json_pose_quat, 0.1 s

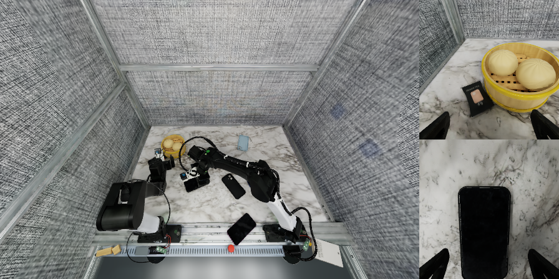R 262 135 54, -7 32 -94, 92 40 7, 93. L 381 352 91, 91 21 -36, 21 -98 -5, 94. Camera -60 64 795, 64 0 -77, -1 -100 0
{"right": {"position": [0.262, 0.135, 0.054], "rotation": [0.120, -0.536, -0.827, -0.118], "gripper": 0.093}, "left": {"position": [0.381, 0.352, 0.091], "rotation": [0.080, -0.820, -0.073, -0.562], "gripper": 0.094}}

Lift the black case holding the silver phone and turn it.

{"right": {"position": [0.264, 0.133, 0.043], "rotation": [0.118, -0.537, -0.828, -0.109], "gripper": 0.094}}
